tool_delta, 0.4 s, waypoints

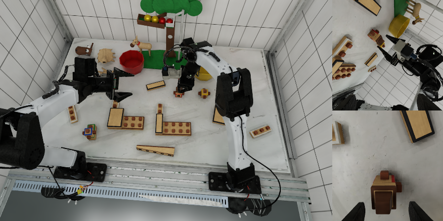R 75 782 555, -26 96 0, 9 3 100, 53. L -139 662 479, 84 43 33, 15 -77 62, 75. Camera 847, 1 88 48, 100 -1 0

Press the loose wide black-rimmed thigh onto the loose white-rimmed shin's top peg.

R450483452488495550516 L500500500500500500499
